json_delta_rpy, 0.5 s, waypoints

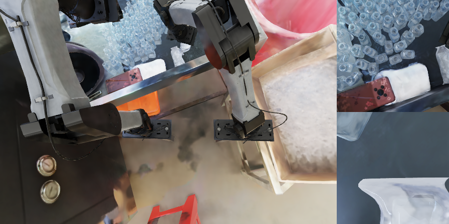R 409 33 26, 34 -12 -93, -34 -94 0, 75. L 279 234 321, 48 -2 -88, 1 -100 2, 92. Camera -74 -16 669, 21 17 -96, 3 -99 -17

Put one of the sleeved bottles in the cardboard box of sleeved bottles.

{"right": {"position": {"x": -6.9, "y": -11.1, "z": -13.1}, "rotation": {"roll": -0.7, "pitch": 2.3, "yaw": 0.7}, "grip": 0.80}, "left": {"position": {"x": 0.0, "y": 0.0, "z": 0.1}}}
